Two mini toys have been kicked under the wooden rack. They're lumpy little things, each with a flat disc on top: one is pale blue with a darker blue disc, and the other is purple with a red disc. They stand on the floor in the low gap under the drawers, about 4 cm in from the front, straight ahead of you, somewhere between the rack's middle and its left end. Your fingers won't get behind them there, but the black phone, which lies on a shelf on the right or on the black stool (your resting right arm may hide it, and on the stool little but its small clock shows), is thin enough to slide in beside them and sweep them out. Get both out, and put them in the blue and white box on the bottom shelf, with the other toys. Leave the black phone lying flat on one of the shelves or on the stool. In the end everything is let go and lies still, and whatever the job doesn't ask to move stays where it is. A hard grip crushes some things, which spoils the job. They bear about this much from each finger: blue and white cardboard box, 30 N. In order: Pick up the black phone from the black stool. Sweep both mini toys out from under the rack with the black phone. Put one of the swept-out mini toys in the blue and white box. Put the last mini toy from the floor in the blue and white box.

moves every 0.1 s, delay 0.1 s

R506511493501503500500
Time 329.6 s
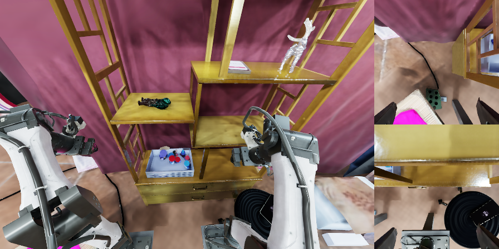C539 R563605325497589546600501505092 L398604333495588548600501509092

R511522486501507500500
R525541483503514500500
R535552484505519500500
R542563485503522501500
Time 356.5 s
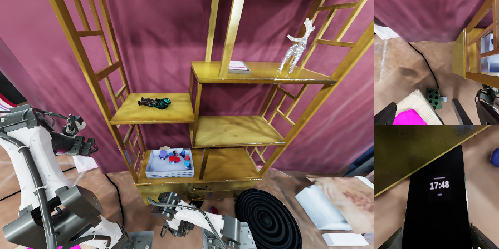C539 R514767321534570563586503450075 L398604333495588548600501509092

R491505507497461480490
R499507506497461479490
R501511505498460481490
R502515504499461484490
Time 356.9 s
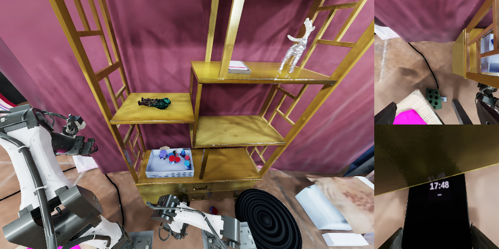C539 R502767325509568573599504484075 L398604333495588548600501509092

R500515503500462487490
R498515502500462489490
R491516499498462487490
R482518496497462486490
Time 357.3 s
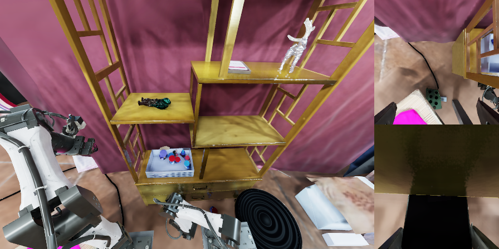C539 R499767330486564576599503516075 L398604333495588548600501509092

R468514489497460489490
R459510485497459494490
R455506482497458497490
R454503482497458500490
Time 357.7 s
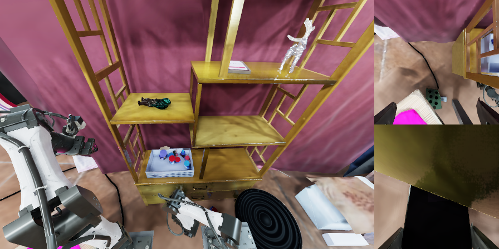C539 R493769330469567567589495546075 L398604333495588548600501509092

R453499481497458501490
R450496478496457502490
R450493476496459502490
R449491476496462502490
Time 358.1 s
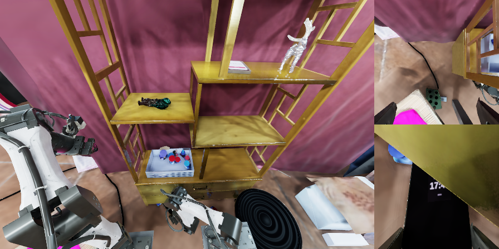C539 R485770328453571553570494571075 L398604333495588548600501509092

R460493480497471502490
R471495485498479502490
R479496489499485503490
R481496491499488503490
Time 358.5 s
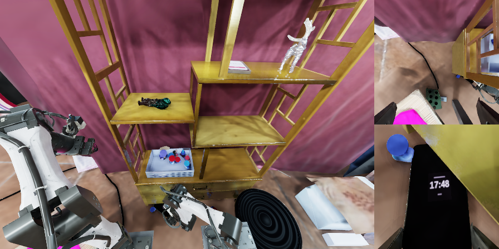C539 R478770324446574540555495584075 L398604333495588548600501509092

R482496491498490504490
R482496492498490504490
R483496491498490504490
R482496491498491504490
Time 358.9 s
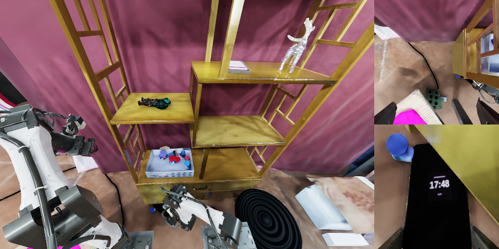C539 R478770324446574539553494585075 L398604333495588548600501509092

R485496492498492504490
R487495495499494504490
R490495498499496503490
R493496500
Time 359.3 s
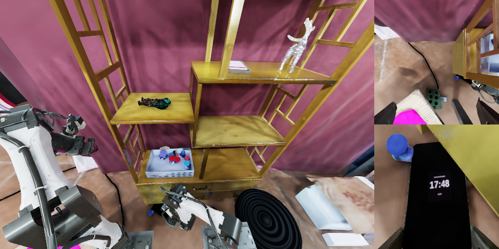C539 R476770322442574534548497588075 L398604333495588548600501509092

R495496502
R497498502
hold
hold
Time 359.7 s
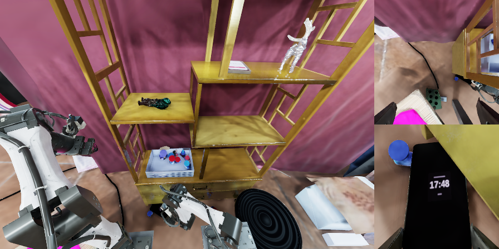C539 R474769322440573533546498589075 L398604333495588548600501509092

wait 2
R511501495500497500490
R520501489499493500490
R542500481498491498490
R565502474496491495490
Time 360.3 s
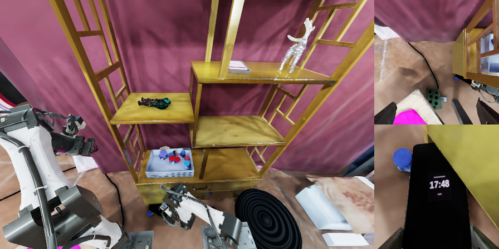C539 R474767322437571532543498590075 L398604333495588548600501509092

R567489463492490488490
R560478453488489481490
R524460455486493478490
R486445469489499480490
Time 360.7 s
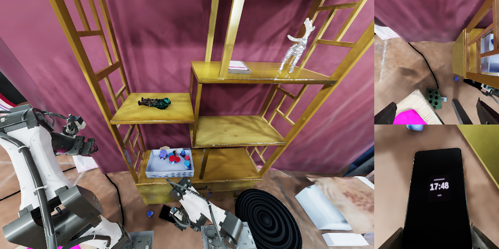C539 R495761312448583520538502593075 L398604333495588548600501509092

R481429482493509484490
R496419493496520487490
R519421495495526487490
R529426494495527486490
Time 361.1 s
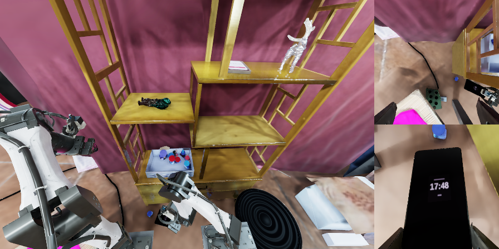C539 R488736304465593511540504592075 L398604333495588548600501509092

R528429494496526490490
R524429496497525493490
R524430499498525496490
R527432498498524496490
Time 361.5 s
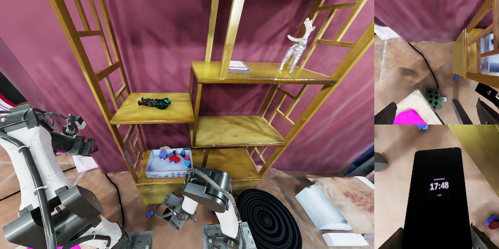C539 R497708302481598511560503580075 L398604333495588548600501509092

R533434496498524497490
R535435497497524497490
R534434500499524499490
R535433503501524500490
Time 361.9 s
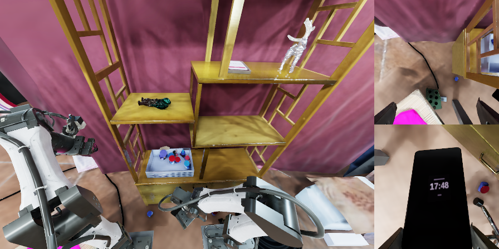C539 R510684297490599508576502565075 L398604333495588548600501509092

R545437507503524499490
R554441511505524498490
R565449515508525496490
R571455517510525494490
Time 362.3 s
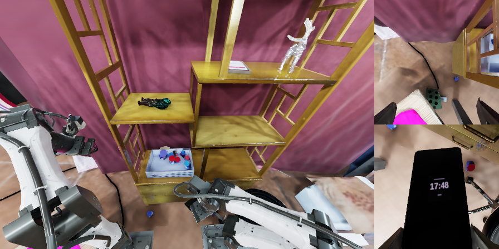C539 R528662297494599511590501543075 L398604333495588548600501509092

R571467515513525492490
R569475511513524490490
R551494531518519493490
R534509553523513496490
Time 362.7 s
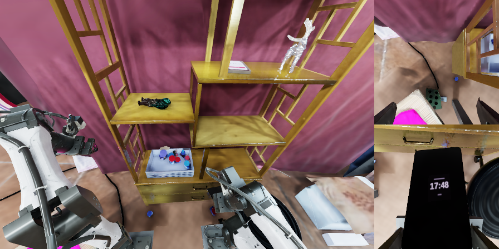C539 R550651302502596529600497505075 L398604333495588548600501509092

R515525565522503498490
R503539558514498500490
R497543552510495501490
R498545545508496502490
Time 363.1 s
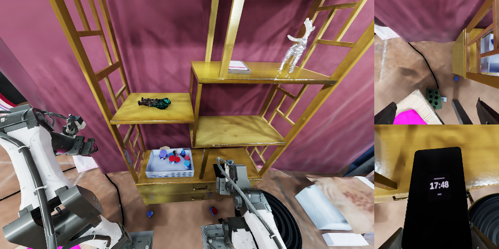C539 R555654327505578562600498494075 L398604333495588548600501509092

R500546536505497501490
R501545531504498501490
R502543526503498501490
R503541522503498500490
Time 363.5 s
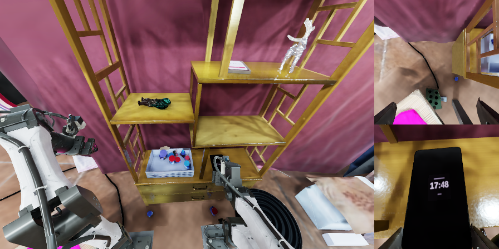C539 R555664345503566575600500496075 L398604333495588548600501509092

R502539517500499500490
R502540512497499500490
R502539506493500500490
R502537502490500500490
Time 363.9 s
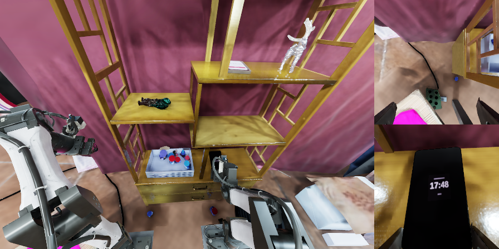C539 R556671354502560580600501498075 L398604333495588548600501509092

R501529499491500500490
R502518502494500500490
R502511502496500500490
R502511501496500500490
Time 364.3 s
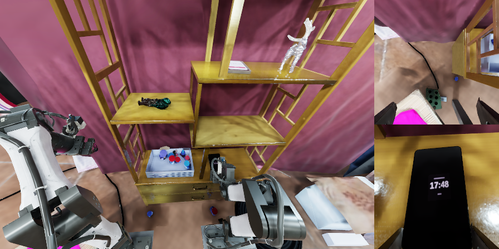C539 R556677355501564577600501498075 L398604333495588548600501509092

R501511499496500500518
R501511499496500500518
R501511499496500500516
R501512498496500500500
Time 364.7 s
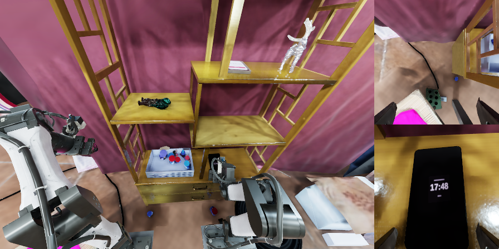C539 R556677355501564577600501498091 L398604333495588548600501509092

R501512498496500500500
R501509498496500499500
R501504499
R502503499
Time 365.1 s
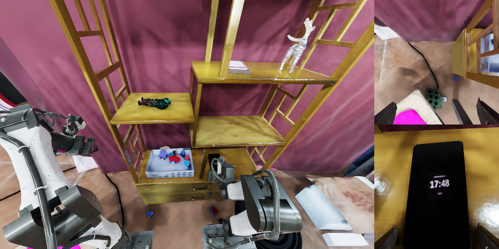C539 R556679355501565576600501498091 L398604333495588548600501509092

R501504498
R501503498
R501503498
R500503498
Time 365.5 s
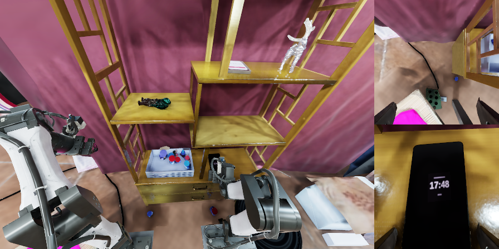C539 R556679355501566575600501498091 L398604333495588548600501509092

R500503498
R500503498
R500503498
R500503498
R500503498
R500489499502500500500 L506512497500506500474
R500476500505500500500 L512525493499511500474
R504461488502502500500 L520549486499517499488
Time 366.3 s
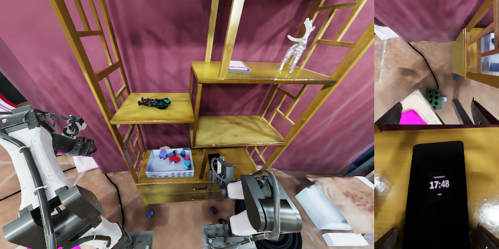C539 R556679354501567574600501498091 L398606333497588547600500507073

R509448481501503500500 L525561481501520500500
R515443481499506500500 L528571478501521500500
R518446484498507500500 L528574479501521501500
R514462489498506501500 L529576481502521501500
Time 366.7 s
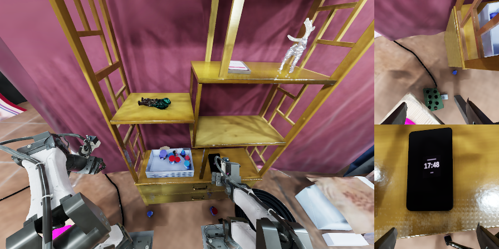C539 R559670343504577564600500494091 L405629327506589545599499490067

R510472495500504500500 L529576482502521501500
R505480502503502500500 L529577481502521500500
R503483506505500500500 L529577481502521500500
R502484508506500500500 L529578480502521499500
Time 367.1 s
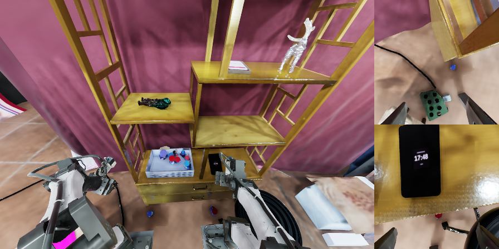C539 R562666338507582557599500489091 L413657321514589543595499470067

R501485507506500500500 L529579480502521498500
R500486507506500500500 L529583481501521496500
R500486507506500500500 L529583482501520496500
R500488506505500500500 L529580484501520496500
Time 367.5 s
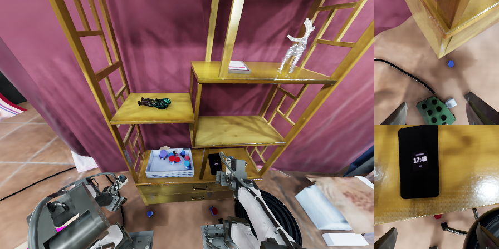C539 R562664339507581558599499489091 L420685317521588542588501452067

R500492504504500500500 L529578485501519496500
R499496503 L527577490501519495500
R499498502 L526576493501519495500
L523577499502519495500
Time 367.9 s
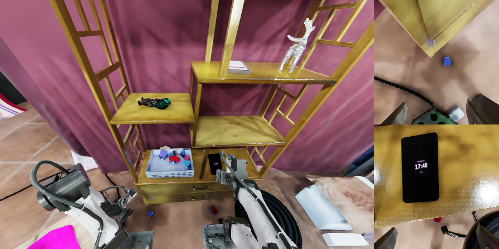C539 R563662340507579561599499489091 L425713313530588537578500438067

L517578508504519497500
L516578510505518497500
L516576509506517497500
L512564506506514496500
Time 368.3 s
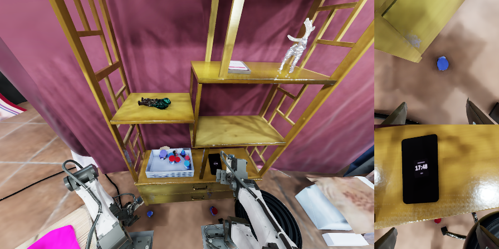C539 R563662340507578562599499489091 L429742315538587533566500425067

L509553502506511496500
L505534501505507497500
L506521497503505496500
L507508496502503496500
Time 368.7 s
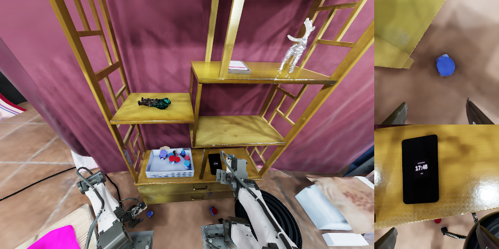C539 R563662340507578562599499489091 L430760317542585532557502418067

L506503498502502497500
L506500497501501497500
L506500497501500497500
L506500496501500497500
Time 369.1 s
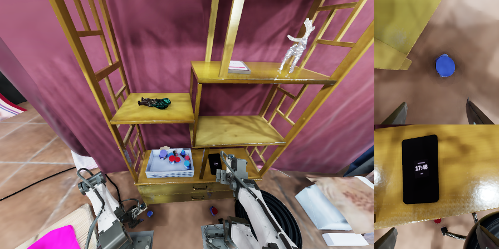C539 R563662340507578562599499489091 L430761317543584532556503417067

L507500496501500497500
L505500496
L504500498
L502500499
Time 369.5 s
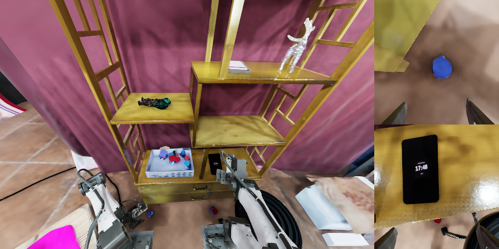C539 R563662340507578562599500489091 L431761317545583532556502417067

hold
hold
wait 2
L508506501498498498500
L516512502496496497500
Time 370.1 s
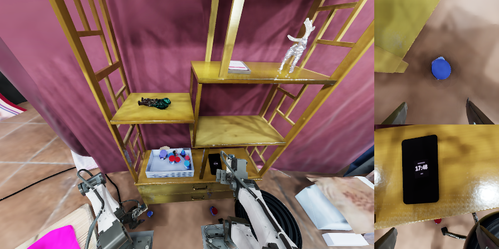C539 R563662340507578562599500489091 L432762316546583533556502417067

L521519507496496497500
L523523513498497498500
L518522516499498499500
L515519515499498500500
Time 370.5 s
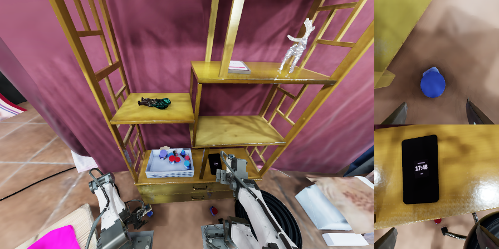C539 R563662340507578562599500489091 L438768317547583531556500417067

L509512514
L506508511500498500500
L502505508500498500495
L500503506500499501495
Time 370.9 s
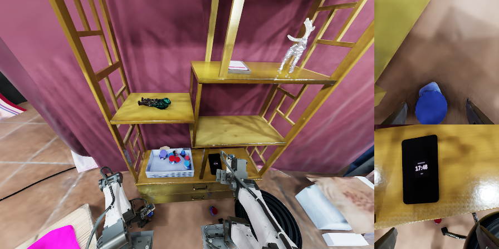C539 R563662340507578562599500489091 L442772320547583531556500417066

L500501505500499501492
L499500506501499501492
L499500505501499501492
L500501504500500501492
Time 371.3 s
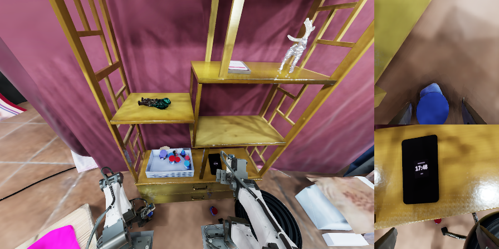C539 R563662340507578562599500489091 L442773321546583532556501417055

L501501503500500500492
L500501502500500500492
L499500501500499500492
L499500500500500500492
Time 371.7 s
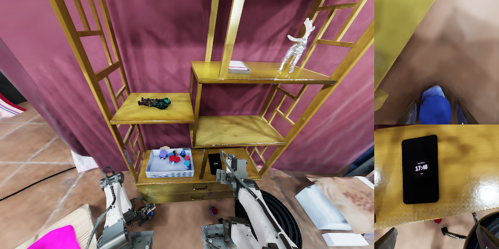C539 R563662340507578562599500489091 L442773321546583532556501417043

L499500500500500500492
L499500500500500500492
L499500500500500500492
L499500500500500500492
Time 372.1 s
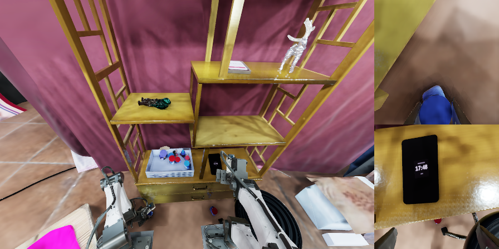C539 R563662340507578562599500489091 L442773321546583532556501417033

L499500500500500500495
L494494497501501501495
L488487493501503502506
L484464487499500503500
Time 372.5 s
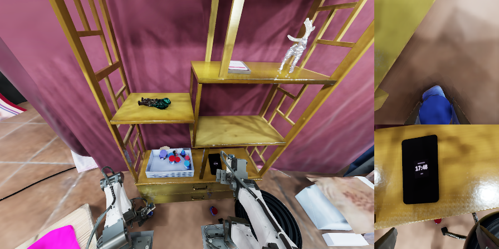C539 R563662340507578562599500489091 L442773321547583532556500417032

L480442486497498505500
L484424496497496507500
L490418503496496510500
L498415501494494510500
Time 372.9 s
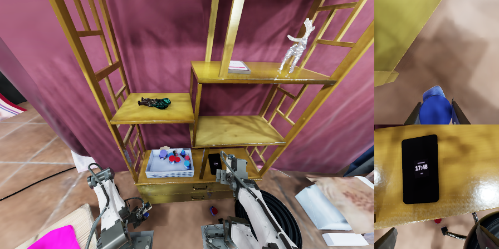C539 R563662340507578562599500489091 L439754315544585529559497419032

L502416500493492509500
L504420499493489509500
L507424498494486509500
L511432500496484509500
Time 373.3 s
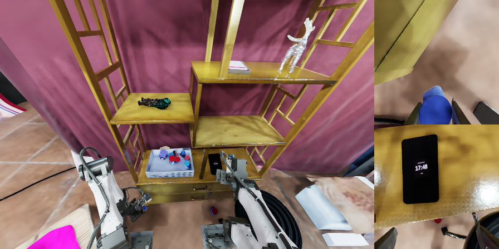C539 R563662340507578562599500489091 L441725316535590526563498422032

L512437502497481508500
L513439505497478507500
L514437509498476507500
L517432515499473507500
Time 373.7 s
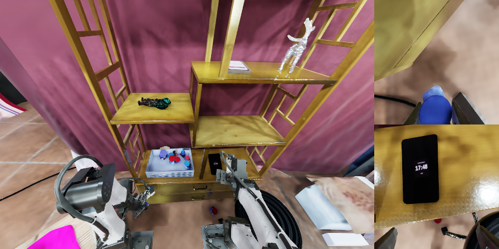C539 R563662340507578562599500489091 L449703314527594523571497430032

L519426521499471506500
L522422538501468506500
L525421547501466505500
L529426550500464504500
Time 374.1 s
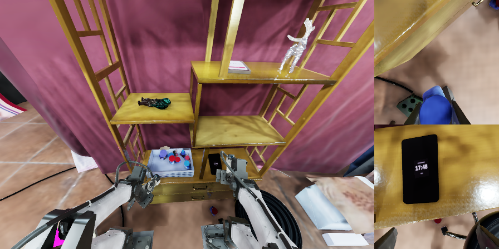C539 R563662340507578562599500489091 L459679317517597519583496444032

L531430550499463504500
L534441554497462504500
L536448558496461503500
L535467564496464503500
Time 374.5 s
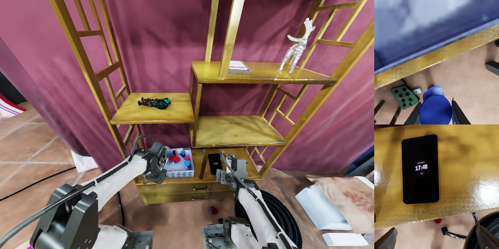C539 R563662340507578562599500489091 L472657333508599514596497471032

L534481567496467503500
L525507555496475503500
L518525542497481503500
L507534521499489503500
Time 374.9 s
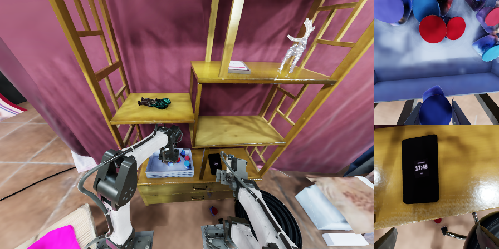C539 R563662340507578562599500489091 L484655353502600507600498500032

L502536510501494503500
L499532504503498502500
L496534498500499503500
L496528498499499504500
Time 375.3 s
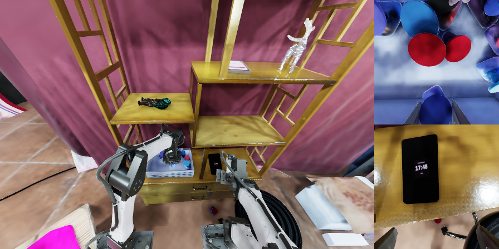C539 R563662340507578562599500489091 L486666357503600508600497507032

L496520498500499504500
L497511499501499503500
L496507498501499503500
L496505498500500503522
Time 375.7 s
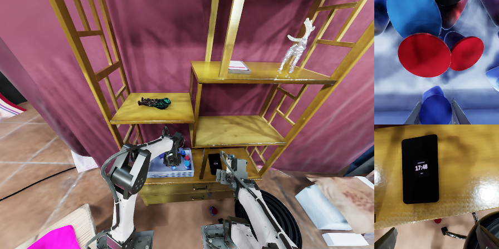C539 R563662340507578562599500489091 L486671357502600507600497507032

L496505498500500504522
L496504498500500503512
L496504498500500503500
L497504498500500503500
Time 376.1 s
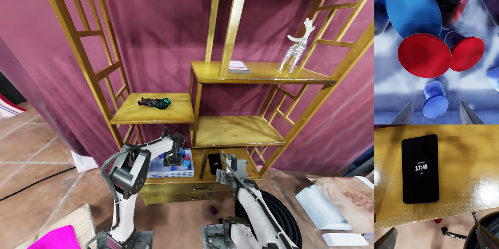C539 R563662340507578562599500489091 L486672357502600507600497507053

L498503499
L499502500
hold
hold
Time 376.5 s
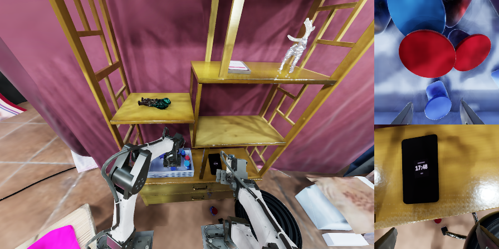C539 R563662340507578562599500489091 L485672357500600507600500507053

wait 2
L501490501501500500500
L501479503502500499500
L501461500502501499500
L502442500503503499500
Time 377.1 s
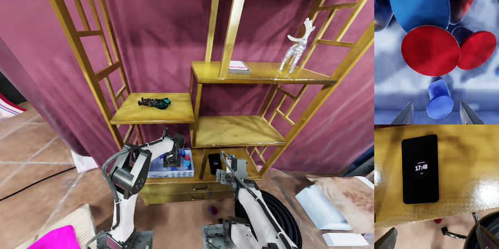C539 R563662340507578562599500489091 L484672355498600505600502507053

L499433484508509497529
L495430465512515496529
L500458441515522496514
L506492429515526497500
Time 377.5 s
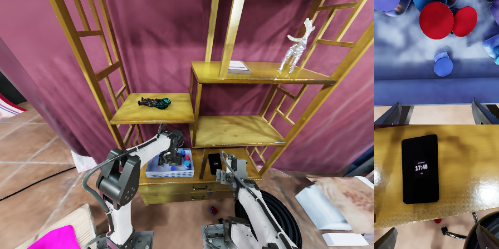C539 R563662340507578562599500489091 L483657347499600509600501500081

L523531435512528499500
L533550448510528500500
L540559462508526501500
L540560469507524501500
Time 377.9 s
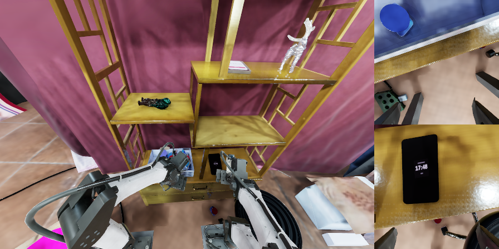C539 R563662340507578562599500489091 L493668326509597523595499470082

L541563477506523501500
L538567479504522502500
L537568484504521502500
L537568487504521501500
